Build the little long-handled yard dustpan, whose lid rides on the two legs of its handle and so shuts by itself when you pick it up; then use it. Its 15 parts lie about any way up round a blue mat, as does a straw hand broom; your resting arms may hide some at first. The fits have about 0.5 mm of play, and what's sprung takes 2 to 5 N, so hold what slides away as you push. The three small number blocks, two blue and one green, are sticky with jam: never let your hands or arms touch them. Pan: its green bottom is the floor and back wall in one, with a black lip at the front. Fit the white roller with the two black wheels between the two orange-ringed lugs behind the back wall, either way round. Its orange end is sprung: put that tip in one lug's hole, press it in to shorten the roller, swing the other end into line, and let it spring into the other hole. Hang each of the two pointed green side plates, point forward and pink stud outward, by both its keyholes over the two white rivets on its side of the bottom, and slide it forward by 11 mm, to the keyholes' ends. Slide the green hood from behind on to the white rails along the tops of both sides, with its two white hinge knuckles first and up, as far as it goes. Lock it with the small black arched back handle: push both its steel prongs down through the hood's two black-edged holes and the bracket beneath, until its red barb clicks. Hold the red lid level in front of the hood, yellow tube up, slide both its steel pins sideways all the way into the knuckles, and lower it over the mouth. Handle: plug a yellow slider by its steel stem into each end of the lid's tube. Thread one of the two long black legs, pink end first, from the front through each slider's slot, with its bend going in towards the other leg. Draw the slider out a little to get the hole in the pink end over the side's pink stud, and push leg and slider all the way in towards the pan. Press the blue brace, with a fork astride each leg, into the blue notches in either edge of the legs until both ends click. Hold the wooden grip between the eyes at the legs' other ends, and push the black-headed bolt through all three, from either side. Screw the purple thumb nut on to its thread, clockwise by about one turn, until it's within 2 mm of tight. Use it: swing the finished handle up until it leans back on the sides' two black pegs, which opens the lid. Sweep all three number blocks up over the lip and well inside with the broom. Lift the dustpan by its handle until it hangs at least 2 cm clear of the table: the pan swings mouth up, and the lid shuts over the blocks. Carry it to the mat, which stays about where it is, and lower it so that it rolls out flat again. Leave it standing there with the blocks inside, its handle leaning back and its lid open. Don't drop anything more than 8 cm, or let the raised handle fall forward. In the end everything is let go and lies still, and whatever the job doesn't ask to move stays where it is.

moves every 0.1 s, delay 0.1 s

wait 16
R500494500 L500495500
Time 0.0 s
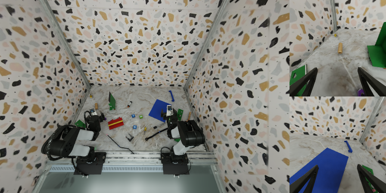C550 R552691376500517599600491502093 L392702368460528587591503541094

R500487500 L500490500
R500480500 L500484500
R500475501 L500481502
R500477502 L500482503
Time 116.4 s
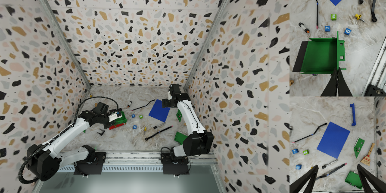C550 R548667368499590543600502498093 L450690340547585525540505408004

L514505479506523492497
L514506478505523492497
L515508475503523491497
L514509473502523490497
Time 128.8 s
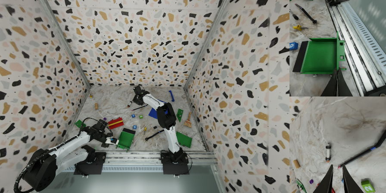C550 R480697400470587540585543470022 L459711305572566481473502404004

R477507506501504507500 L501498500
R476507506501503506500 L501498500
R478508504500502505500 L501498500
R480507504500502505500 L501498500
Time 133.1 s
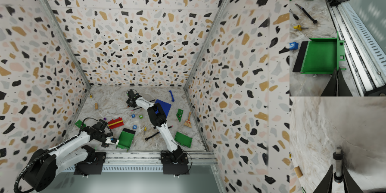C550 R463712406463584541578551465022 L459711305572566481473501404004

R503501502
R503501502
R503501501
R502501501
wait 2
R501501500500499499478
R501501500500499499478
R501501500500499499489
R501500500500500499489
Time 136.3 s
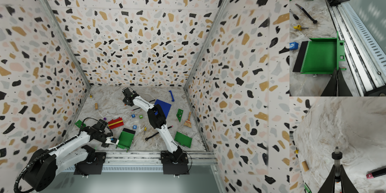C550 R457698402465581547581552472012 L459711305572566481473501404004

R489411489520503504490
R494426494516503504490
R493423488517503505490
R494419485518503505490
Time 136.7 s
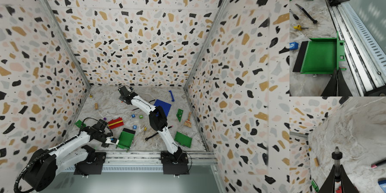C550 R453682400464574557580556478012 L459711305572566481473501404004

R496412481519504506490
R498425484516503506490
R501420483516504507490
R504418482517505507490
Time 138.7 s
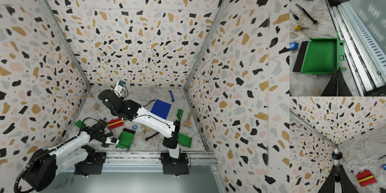C550 R447611353459529586573567512012 L459711305572566481473501404004

R513494468505498491490
R510501465505497488490
R505508461504495486490
R505513462504494484490
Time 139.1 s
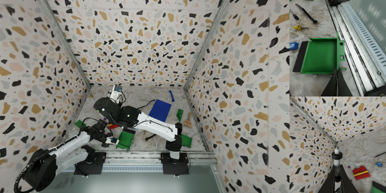C550 R445613341456531585578559519012 L459711305572566481473501404004

R508511471504496486490
R509514472504495485490
R508515471505494485490
R509512474504495487490
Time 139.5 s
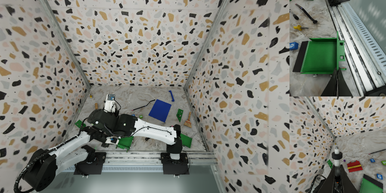C550 R442621330455536581585545528012 L459711305572566481473501404004

R508514474504494486490
R508516476505494485490
R509517481504496486490
R508522478504495485490
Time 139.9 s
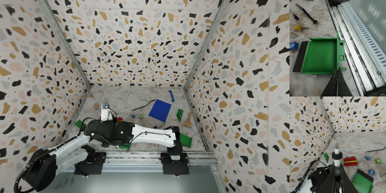C550 R440628320453542578588531537012 L459711305572566481473501404004

R507524477505494484490
R507524481505495485490
R507527479505494483490
R507529478505494482490
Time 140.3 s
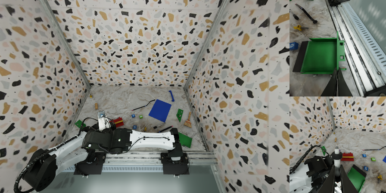C550 R440636312453547575588517545012 L459711305572566481473501404004

R507526482505495484490
R507533480506494482490
R509536480506493480490
R509530484505494483490
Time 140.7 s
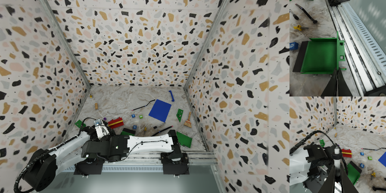C550 R440644304454552572585503552012 L459711305572566481473501404004

R510531481506493482490
R511534479506492481490
R511529484505494484490
R512530483506494482490
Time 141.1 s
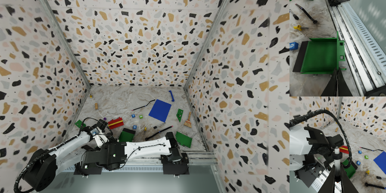C550 R442654296456556570579488560012 L459711305572566481473501404004

R513530483506493482490
R513524487505495485490
R514525487505494485490
R514523489505495486490
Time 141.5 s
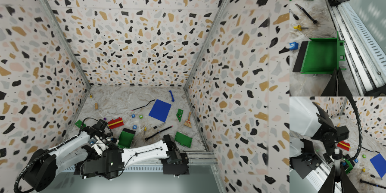C550 R443661290459560569572475565012 L459711305572566481473501404004

R514524489505495486490
R512519492504496489490
R512517494504497490490
R512516496504498490490
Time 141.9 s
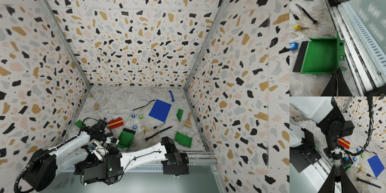C550 R445666286461562568565467568012 L459711305572566481473501404004

R512515495504498490490
R512516495504497490490
R512515496503497491490
R513514497503498491490
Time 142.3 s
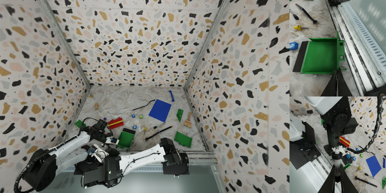C550 R446670284462563568561462569012 L459711305572566481473501404004

R512513496503498492490
R511511497503498493490
R510510498502499494490
R509509500502500495490
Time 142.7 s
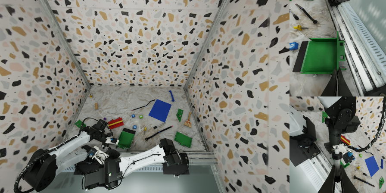C550 R448671283463563568558459570012 L459711305572566481473501404004

R509508501502500495490
R509508501502500495490
R509507501502500496490
R509508501502500496490
R509508501502500496490
R508506501501501496490
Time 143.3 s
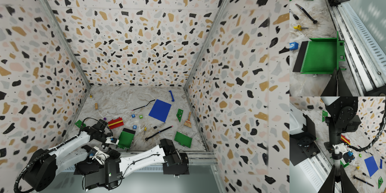C550 R448672283463563568557458570012 L459711305572566481473501404004

R507505501501501497490
R507505500501501497490
R507504500
R507504500
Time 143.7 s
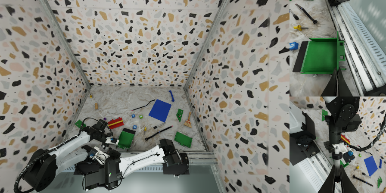C550 R448673283464563568557457570012 L459711305572566481473501404004

R507503500
R507503500
R507503500
R506503500
R506503500
R506503500
R505503500
R505503500
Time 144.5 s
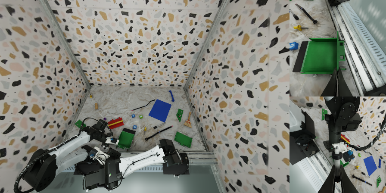C550 R449673283465564569556456570012 L459711305572566481473501404004

R505503500
R505503501
R505503501
R505503501
R505503501
R505503501
R504503501
R504502500
R503501500
R502501500
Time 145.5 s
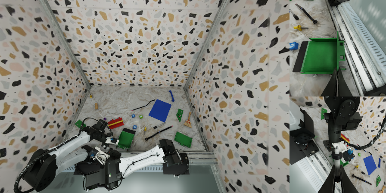C550 R450673283465564569557456570012 L459711305572566481473501404004

R502501500
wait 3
R502501501
hold
hold
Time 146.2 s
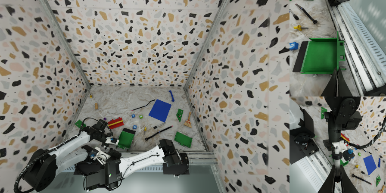C550 R450674283466564569557456569012 L459711305572566481473501404004

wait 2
R505509493503496494490
R511520486505492487490
R516529481507489481490
R517534480508487478490
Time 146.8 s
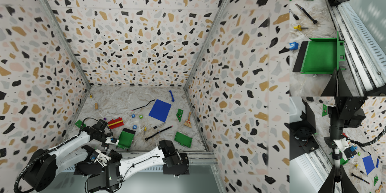C550 R452676281467564569553452570012 L459711305572566481473501404004

R518539484509487477490
R519541488509487476490
R512543497507489481490
R503544505505491485490
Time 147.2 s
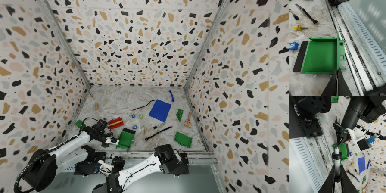C550 R460690275472565570529436571012 L459711305572566481473501404004

R497540509502494490490
R490538513500496495490
R488535517
R488532518
